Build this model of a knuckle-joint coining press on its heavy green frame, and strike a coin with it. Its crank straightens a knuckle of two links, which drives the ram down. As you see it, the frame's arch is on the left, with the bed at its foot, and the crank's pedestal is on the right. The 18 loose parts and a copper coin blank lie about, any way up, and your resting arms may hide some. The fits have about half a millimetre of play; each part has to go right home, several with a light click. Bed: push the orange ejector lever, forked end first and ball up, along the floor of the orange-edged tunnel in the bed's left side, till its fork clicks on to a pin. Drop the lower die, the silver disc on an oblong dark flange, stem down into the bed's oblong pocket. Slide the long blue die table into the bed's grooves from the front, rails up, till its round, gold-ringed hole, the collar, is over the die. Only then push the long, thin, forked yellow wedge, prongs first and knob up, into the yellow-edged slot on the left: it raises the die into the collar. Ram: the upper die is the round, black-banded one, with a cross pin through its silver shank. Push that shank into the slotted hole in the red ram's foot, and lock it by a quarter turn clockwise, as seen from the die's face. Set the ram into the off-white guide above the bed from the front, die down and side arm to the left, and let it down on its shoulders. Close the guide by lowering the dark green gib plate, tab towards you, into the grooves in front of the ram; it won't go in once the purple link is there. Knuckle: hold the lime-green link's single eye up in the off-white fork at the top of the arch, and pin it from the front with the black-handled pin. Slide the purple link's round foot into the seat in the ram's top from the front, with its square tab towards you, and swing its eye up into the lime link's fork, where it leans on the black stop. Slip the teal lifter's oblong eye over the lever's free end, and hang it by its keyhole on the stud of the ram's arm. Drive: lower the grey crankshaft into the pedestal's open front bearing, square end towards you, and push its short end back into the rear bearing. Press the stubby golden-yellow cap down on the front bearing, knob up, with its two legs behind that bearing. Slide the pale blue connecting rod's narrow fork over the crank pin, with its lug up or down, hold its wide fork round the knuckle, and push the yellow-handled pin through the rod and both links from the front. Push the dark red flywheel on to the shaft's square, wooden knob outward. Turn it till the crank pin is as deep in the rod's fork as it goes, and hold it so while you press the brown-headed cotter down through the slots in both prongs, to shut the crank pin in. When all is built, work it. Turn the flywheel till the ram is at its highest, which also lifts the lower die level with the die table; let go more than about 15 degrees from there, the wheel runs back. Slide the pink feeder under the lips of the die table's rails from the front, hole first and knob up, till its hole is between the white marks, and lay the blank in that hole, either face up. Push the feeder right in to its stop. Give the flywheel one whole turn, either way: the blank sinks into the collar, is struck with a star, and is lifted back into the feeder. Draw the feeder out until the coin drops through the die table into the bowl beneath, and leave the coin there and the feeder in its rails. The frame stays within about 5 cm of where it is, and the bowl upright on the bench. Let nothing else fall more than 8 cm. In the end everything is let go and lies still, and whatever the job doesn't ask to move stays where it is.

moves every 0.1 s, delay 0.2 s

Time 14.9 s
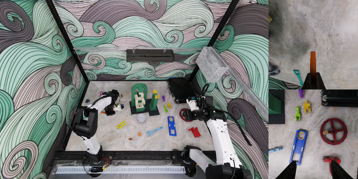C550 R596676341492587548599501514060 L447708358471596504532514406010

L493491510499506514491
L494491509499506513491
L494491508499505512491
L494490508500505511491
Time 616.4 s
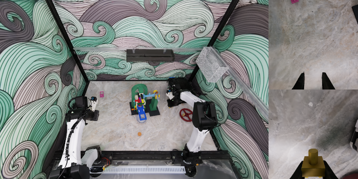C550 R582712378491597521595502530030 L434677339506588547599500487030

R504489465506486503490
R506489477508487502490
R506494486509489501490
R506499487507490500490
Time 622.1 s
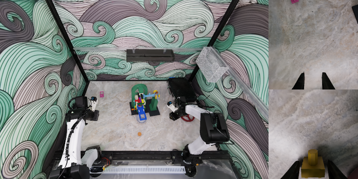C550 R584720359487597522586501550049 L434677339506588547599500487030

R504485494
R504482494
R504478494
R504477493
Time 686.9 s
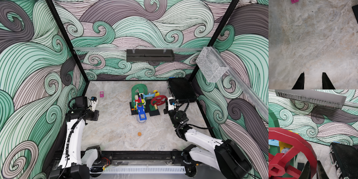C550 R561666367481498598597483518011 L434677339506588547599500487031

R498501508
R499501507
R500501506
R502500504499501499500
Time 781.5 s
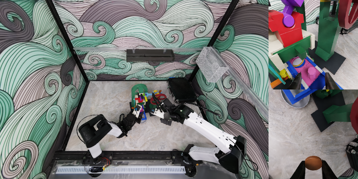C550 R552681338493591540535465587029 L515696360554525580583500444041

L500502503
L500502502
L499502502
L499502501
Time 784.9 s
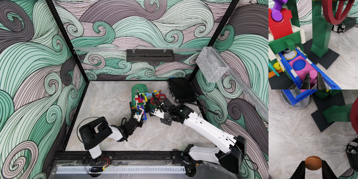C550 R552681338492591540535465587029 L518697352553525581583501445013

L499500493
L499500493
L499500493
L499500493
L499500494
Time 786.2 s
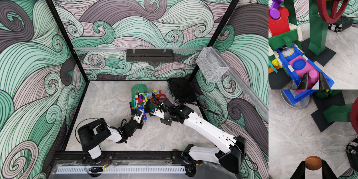C550 R552681338492591540535465587029 L518697349554526580583499444032

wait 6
L499499499
L498499497
L495498494
L493497492
L491496487
L489496485
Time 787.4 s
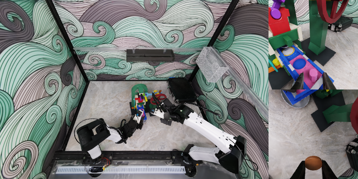C550 R552681338492591540535465587029 L517696348555526580582499443033

L485496481
L482496479
R486505497497500500490 L481496479
R472509494494501500490 L481497480499497501500
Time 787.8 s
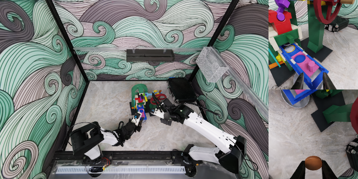C550 R552681338492591540535465587029 L514694342557524579581499442033

R474507495495501500490 L485502488499497502500
R470500501497505502490 L487505492498497503500
R469492508500508504490 L489506494498497503500
R463489512501509505490 L489505492499497503500
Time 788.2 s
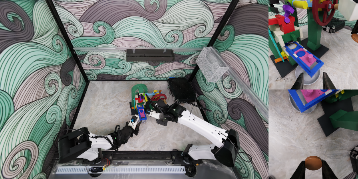C550 R545684337493594535533469589029 L510691336557523579581498442033

R462493515502506503490 L491504493499498502500
R464497518503503501490 L492505496499497502500
R465498520504501499490 L493505498499497502500
R465501524505500499490 L494504498500498502500
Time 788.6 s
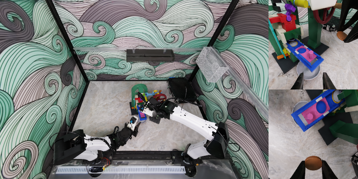C550 R532683342491593535537471588029 L508691334557524579581498442033

R466501526506500499490 L495504499
R475500521505500500490 L496504500
R482503522504500500490 L497503500
R487504521504501500490 L497503501
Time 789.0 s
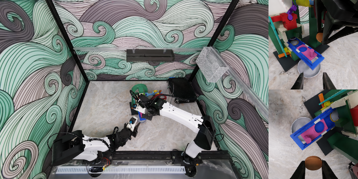C550 R521684348492593536535469588029 L508691333556525579582498442033

R490503520504501500490 L497503501
R493504517503500499490 L497503500
R497504516503501499490 L498503500
R498504517503501500490 L499502500
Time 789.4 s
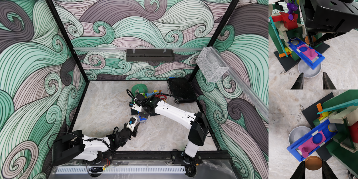C550 R517687352491593537534468588029 L507691333556525579582499443033

R499505516503501500490
R499504513503501500490
R499504512
R499505512
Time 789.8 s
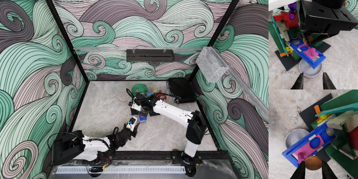C550 R517688355491592538535468588029 L507691333555525580582499443033

R500506511
R500506511
R500505510
R500504509
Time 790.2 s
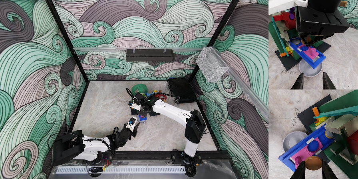C550 R516690357491592538535467588029 L507691333555525580582499443033

R501504509
R501503508
R501502507
R501502505
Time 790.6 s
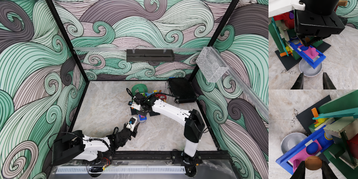C550 R516691358491592538535467588029 L507692333555525580582499443033

R501501505
R501501505
R501501505
R501501504
R501500504
R501498503
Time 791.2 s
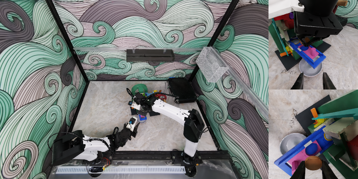C550 R516691358492592538535467588029 L507692333555525580582499443033

R500499502
hold
hold
hold
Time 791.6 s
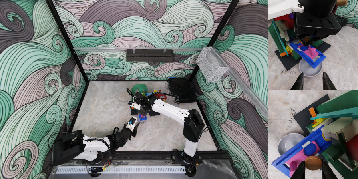C550 R516691359492592539535466587029 L507692333555525580582499443033

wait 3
R500503501
R499505502
R499508503
R500510503
R501509502
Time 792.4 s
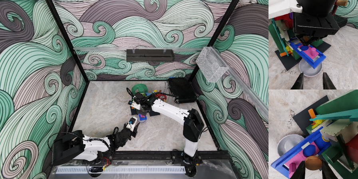C550 R516692360492591540535465587029 L507692333555525580582499443033

R502510501
R502512501
R503513499
R503512499
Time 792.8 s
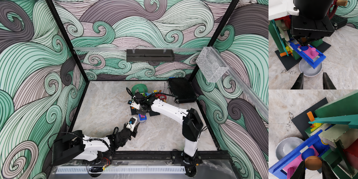C550 R515692361491591541536465587029 L507692333555525580582499443033

R503510499
R503508499
R503508499
R503508499
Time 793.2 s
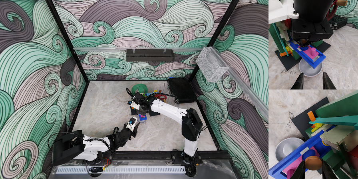C550 R515693361491591540536465587029 L507692333555525580582499443033

R503507499
R503505499
R502502498
R501501498
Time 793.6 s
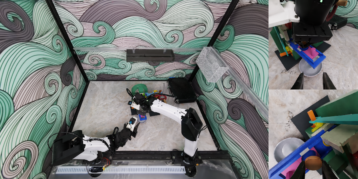C550 R515695361492591540536465587029 L507692333555525580582499443033

R500500498
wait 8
R501500498
R501500497
R500500498
R501500498
hold
hold
hold
R500498499
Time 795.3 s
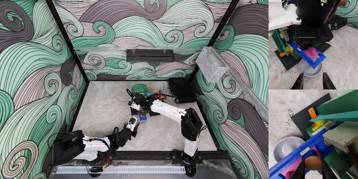C550 R516696361492592539535466587029 L507692333555525580582499443033

R500497500
R500497500
R500497500
R499497500
R499497500
R500497500
R500497501
R499498500
R497500498
R498501498
R499502499
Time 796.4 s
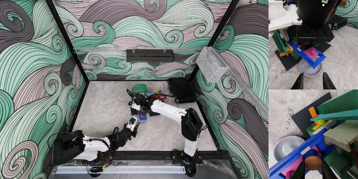C550 R516696360493592539535466587029 L507692333555525580582499443033

R498502500
R498500500
R497500501
R497500501
R497500501
R497500501
R498500501
hold
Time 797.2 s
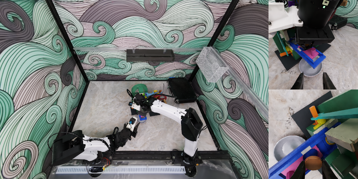C550 R516697360493592539535466587029 L507692333555525580582499443033

hold
hold
hold
hold
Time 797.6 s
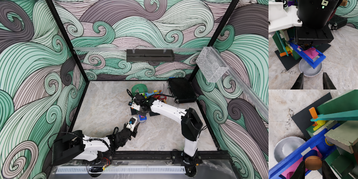C550 R516697360492592539536466587029 L507692333555525580582499443033

R500500500500499500514
R500500500500499500505
hold
hold
hold
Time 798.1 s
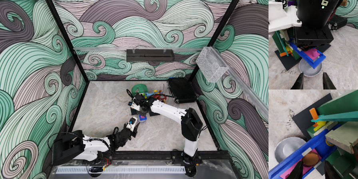C550 R516697360492592539536466587034 L507692333555525580582499443033

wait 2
R501498499
R501496498
R502493497
R502490495
R502487493
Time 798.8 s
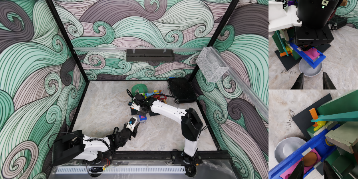C550 R516696360491591540536466587034 L507692333555525580582499443033

R502485492
R501488493
R500490496
R499492498
